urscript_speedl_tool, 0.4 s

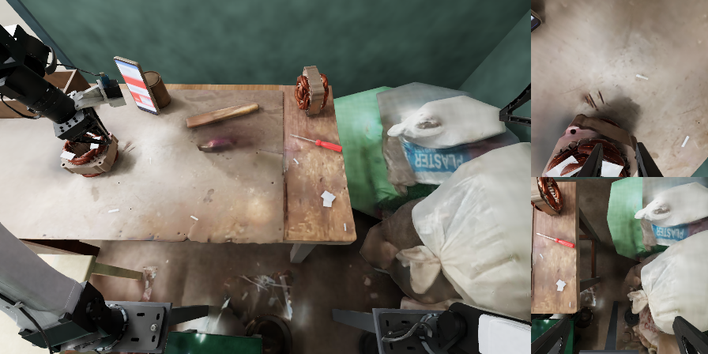R 364 240 214, 1 88 47, 100 1 -3, 94. L -384 444 338, 22 97 6, 53 -7 -85, 31. Camera 543, -1 89 46, 100 1 0

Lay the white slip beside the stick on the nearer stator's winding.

speedl(in_tool([0.000, 0.000, 0.000, 0.00, 0.00, 0.00]), a=5) # right
rq_move(0) # right
speedl(in_tool([0.085, 0.078, 0.037, -0.05, 0.06, 0.24]), a=5) # left
rq_move(168) # left
